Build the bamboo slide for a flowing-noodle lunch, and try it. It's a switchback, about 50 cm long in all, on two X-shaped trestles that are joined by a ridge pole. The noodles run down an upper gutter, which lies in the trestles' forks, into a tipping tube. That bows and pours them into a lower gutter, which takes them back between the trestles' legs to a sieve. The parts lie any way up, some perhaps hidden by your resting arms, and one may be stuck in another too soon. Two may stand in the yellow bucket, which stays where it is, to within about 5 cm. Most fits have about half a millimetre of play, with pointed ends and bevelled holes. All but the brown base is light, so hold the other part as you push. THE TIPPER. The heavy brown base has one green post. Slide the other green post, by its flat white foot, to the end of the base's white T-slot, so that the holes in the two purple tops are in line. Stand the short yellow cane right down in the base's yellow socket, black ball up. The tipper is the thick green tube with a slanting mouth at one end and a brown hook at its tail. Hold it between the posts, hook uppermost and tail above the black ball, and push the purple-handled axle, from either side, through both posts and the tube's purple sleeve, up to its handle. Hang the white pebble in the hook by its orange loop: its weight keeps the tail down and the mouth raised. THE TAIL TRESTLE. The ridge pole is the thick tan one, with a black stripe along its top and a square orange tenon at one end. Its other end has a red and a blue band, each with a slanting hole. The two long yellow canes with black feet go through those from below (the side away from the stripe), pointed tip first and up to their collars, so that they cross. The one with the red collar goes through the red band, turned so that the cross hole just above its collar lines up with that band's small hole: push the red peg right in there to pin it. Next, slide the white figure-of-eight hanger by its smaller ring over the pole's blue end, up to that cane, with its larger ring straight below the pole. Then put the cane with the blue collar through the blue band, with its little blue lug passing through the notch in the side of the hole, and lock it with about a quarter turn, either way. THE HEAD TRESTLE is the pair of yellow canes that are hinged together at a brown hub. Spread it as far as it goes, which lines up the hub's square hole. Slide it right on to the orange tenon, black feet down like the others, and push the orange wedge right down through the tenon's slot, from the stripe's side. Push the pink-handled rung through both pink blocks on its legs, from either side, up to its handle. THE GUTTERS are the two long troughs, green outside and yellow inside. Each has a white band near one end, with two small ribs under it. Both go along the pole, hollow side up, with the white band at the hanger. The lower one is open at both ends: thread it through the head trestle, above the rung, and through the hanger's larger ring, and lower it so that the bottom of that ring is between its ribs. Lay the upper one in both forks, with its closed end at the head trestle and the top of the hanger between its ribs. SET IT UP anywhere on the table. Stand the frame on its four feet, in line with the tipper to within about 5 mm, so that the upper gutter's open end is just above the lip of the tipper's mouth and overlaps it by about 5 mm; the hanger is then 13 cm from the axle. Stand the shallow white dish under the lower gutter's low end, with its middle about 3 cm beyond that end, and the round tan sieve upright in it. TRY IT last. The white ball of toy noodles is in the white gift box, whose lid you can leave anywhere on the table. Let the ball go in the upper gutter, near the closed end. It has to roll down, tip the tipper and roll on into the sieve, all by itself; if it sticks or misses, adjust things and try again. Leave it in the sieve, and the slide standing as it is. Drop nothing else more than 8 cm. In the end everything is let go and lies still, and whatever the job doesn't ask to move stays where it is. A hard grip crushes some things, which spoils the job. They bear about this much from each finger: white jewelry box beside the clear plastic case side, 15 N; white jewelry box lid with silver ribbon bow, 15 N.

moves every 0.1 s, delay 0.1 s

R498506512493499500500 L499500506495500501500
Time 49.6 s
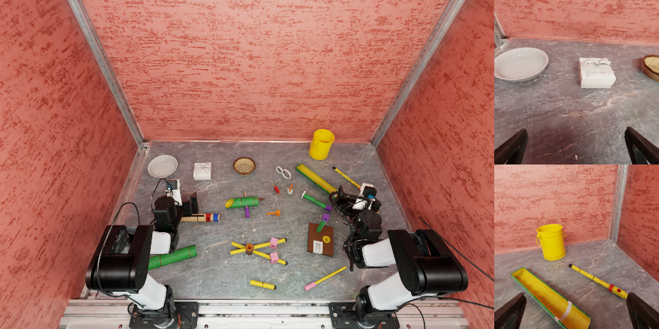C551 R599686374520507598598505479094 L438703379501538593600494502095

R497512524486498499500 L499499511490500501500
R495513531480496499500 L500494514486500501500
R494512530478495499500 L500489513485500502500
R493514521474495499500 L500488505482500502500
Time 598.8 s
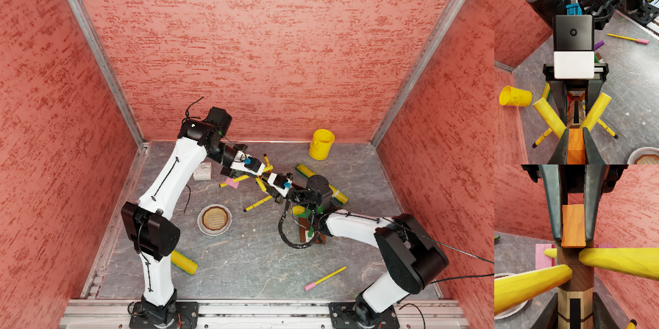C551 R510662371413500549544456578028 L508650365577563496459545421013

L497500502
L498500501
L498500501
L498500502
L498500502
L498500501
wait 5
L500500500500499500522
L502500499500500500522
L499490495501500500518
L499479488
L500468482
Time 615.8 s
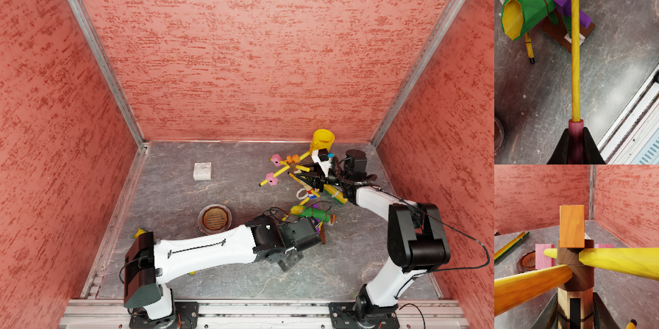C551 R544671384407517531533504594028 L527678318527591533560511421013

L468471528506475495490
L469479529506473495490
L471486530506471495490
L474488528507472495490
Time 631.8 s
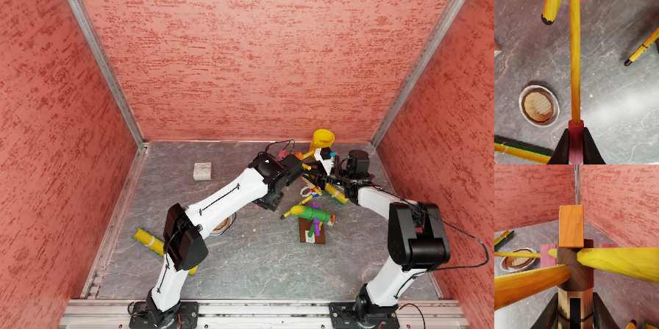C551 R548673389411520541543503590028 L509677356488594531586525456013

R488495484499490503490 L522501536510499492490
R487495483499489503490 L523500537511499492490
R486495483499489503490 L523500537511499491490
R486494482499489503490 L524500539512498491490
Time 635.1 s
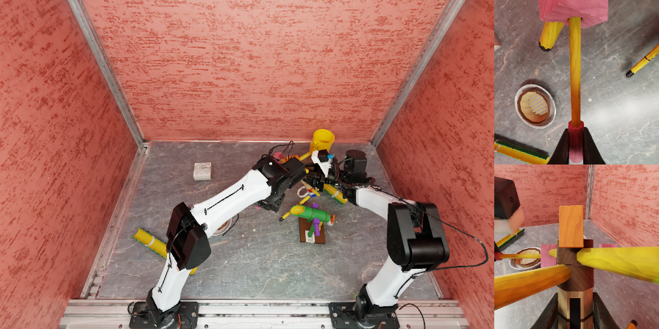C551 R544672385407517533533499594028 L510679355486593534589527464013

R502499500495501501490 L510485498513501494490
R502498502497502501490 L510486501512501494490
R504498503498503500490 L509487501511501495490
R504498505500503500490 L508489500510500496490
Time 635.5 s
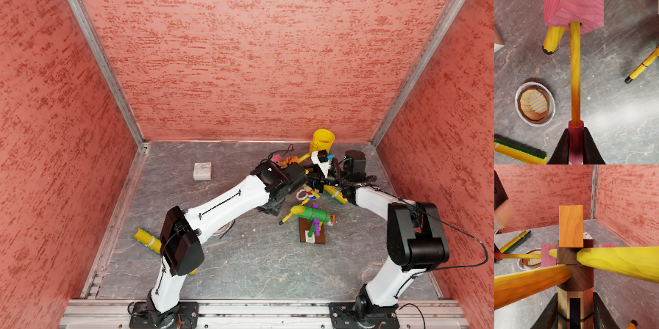C551 R543672384406517530531504595028 L510678353487592538590527466013

R504498505501503499490 L507490498509500496490
R504498506502503499490 L506491497508500496490
R504498506502504499490 L505492495507499496490
R504499507502504499490 L504492493507499496490
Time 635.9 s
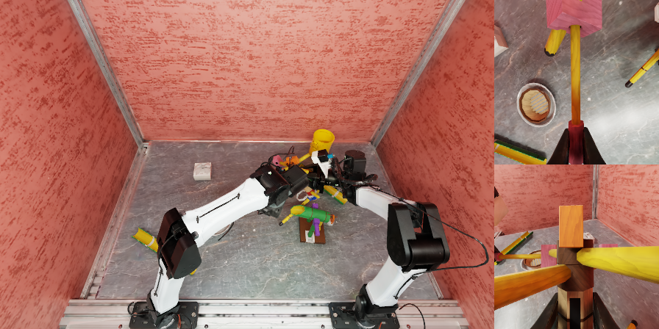C551 R543672383406517529530506595028 L510677352487590542590528467013

R504499507502504499490 L504493493506499497490
R504501507502504499490 L503494495505500497490
R504501508502504498490 L503494496503500497490
R504502508502504498490 L503495496503500497490
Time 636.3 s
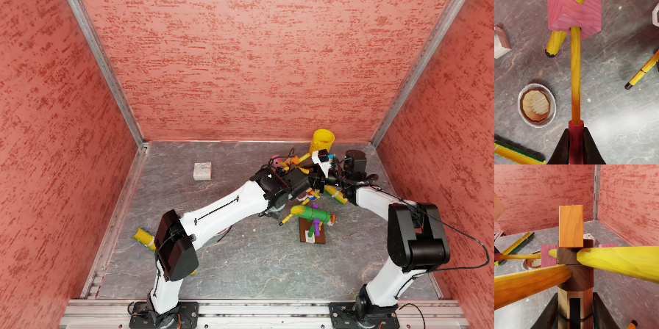C551 R543671383406516528530505595028 L510676352488589544590529468013

R503502507501504498490 L503495495502500497490
R502502507501504498490 L503495495502500497490
R502502506501503498490 L503495496502500497490
R502502506501503499490 L502495496
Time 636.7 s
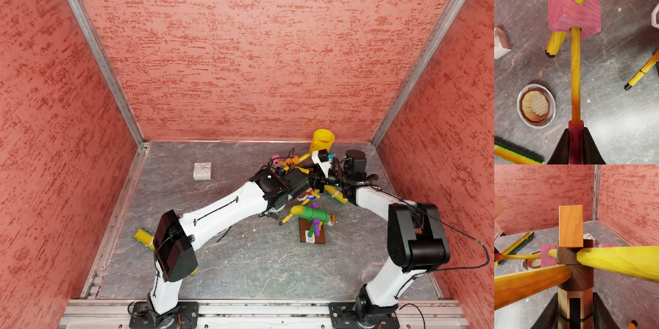C551 R543671383406516528530505595028 L510676352488588545591528469013

R502502506501503499490 L502496496
R503503506501504499490 L502497497
R503504505501503499490 L502498498
R503504505501503499490 L502498498
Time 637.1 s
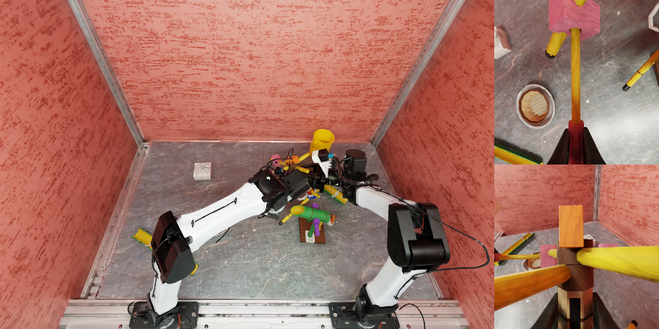C551 R543670383405516528529505596028 L511676351489588546591527470013

R502504505500503498490 L501499498
R502504504500503498490 L501499498
R502504504500503499490 L501499498
R502504504500503499490 L501499498
R502504504 L501499498
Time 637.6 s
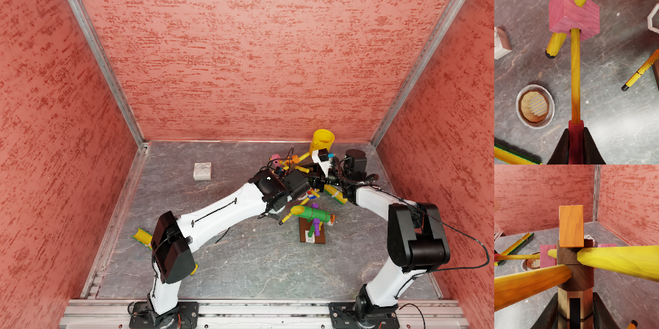C551 R543670383406516529530505595028 L511675351489588547591527470013

R502503503 L500499498
R501503502 L499500497
R501503502 L499500497
R501503501 L499500497
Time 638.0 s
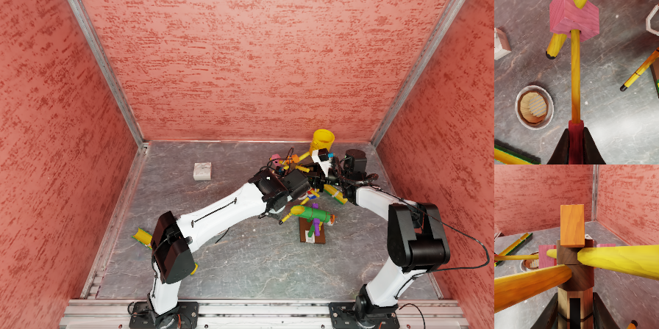C551 R543671383406516530531505595028 L511675352490588547592526470013

R501503501 L498500497
R501503501 L498501498
R501502501 L498501498
R501502500 L498500501499500502509
R501502500 L498500503499499501500
R501502500 L499499504499498500500
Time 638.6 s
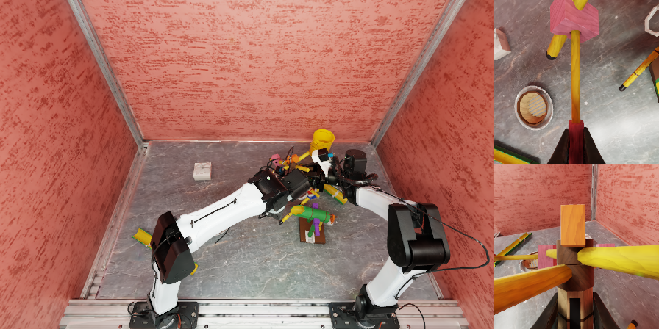C551 R543671384406517531532505595028 L512675352491587548592526470014

L500501505
R499499498 L501502506498497500500
R498498496502496500490 L503503509499496500500
R495498492502494501490 L503505512500496500500
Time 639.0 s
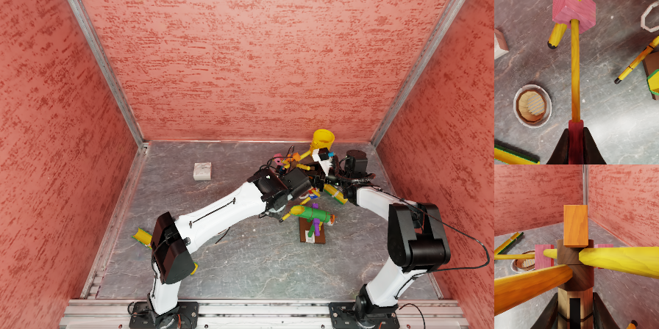C551 R545672386408519536537506593028 L512673350492588546592524469014

R494498493502494501490 L502508513501496500500
R495498494503495500490 L503509514501496500500
R496498494503495500490 L503509514501496500500
R497498495502496500490 L503509514502496500500
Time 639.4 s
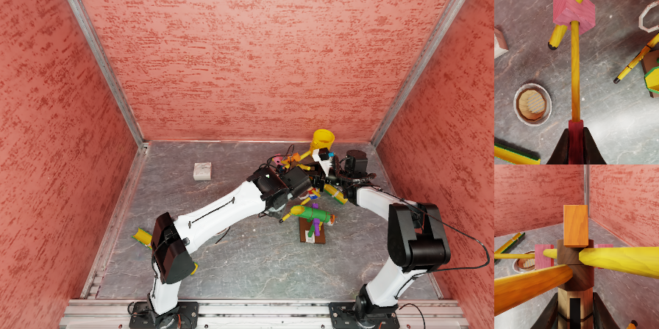C551 R545672385408518535536506593028 L512672350493589545592523468014

R497498496503496500490 L503509515502495500500
R497497496502496501490 L502508515502496500500
R497497496502496501490 L502505514502496500500
R495497495500496501490 L502502511503497500500
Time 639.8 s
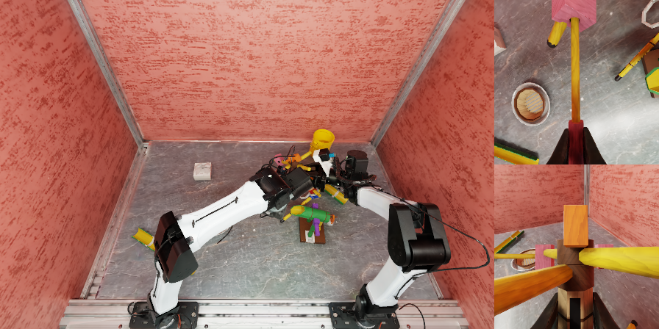C551 R546672386408519535536503593028 L513674350491590544592524469014

R495496495499496502490 L501499510503498499500
R494497495498497502490 L501498509504498498500
R495498494498497502490 L501498508503498499500
R495499494497497502490 L502498507503499499500
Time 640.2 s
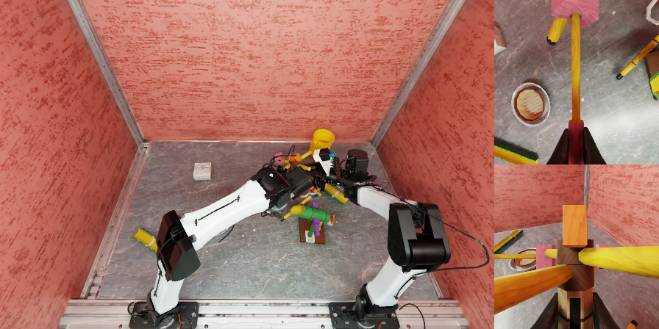C551 R546672386408518535536501593028 L513675351490590543592524470014

R495500494497497502490 L502498506503499499500
R495500494498497501490 L502498506503499499500
R495500494498497501490 L502498506503499499500
R496500494498497501490 L502498505503499498500
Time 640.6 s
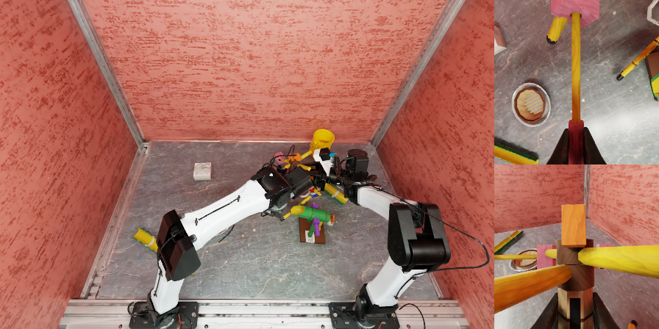C551 R546671386408518535536502593028 L513675351490590543592525470014

R496500494498497501490 L502498507504500498500
R495500494498497501490 L503499508504501498500
R495500494498497501490 L503500510505502497500
R496501494497497501490 L503500511506503497500
R496501494497497501490 L504498510506503496500
R495501494497497501490 L505494508505502495500
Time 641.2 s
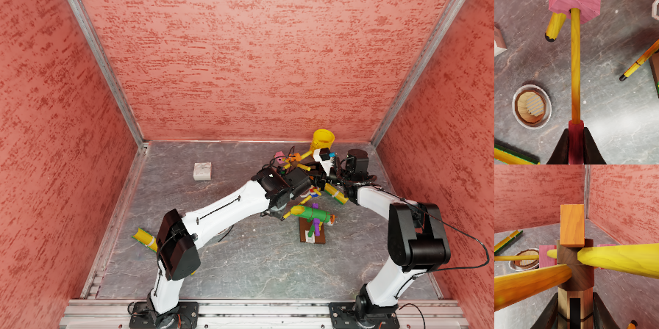C551 R546671386408518535536501593028 L512677352489589544591526469014

R495501494496497502490 L506491506505502495500
R496500494496497502490 L506490506505501495500
R495501494496497502490 L506490505505501495500
R495501494496497502490 L506490505505501494500
R496501494496497502490 L506490505505501494500
R496501493496497502490 L506490505505501494500
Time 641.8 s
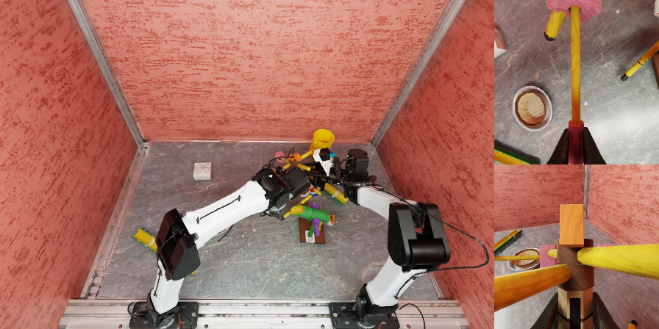C551 R546671386408518536536499593028 L512678353489589544591527469014

R495501493495497502490 L506490505504501494500
R495501493495497502490 L506490505504501494500
R496501493495497502490 L505491502504502495500
R496501493495497502490 L504492500503503496500
R495501493495497502490 L503493499503503496500
R495501493495497502490 L502494498503503497500
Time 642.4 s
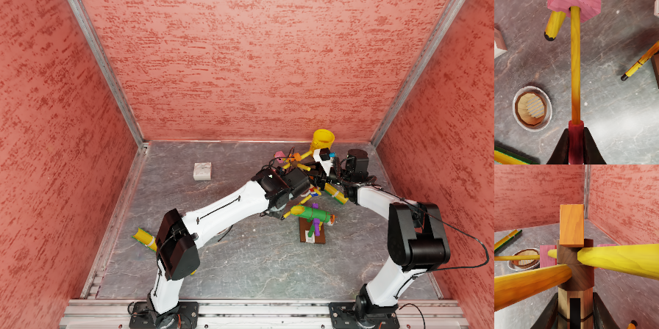C551 R546671386408518536536499593028 L512678353489589545591527469014

R495501493495497502490 L500495496502504498500
R495501493495497502490 L500495496502504498500
R495501493495497502490 L500494496502504498500
R495501493495497502490 L500494496501503499500
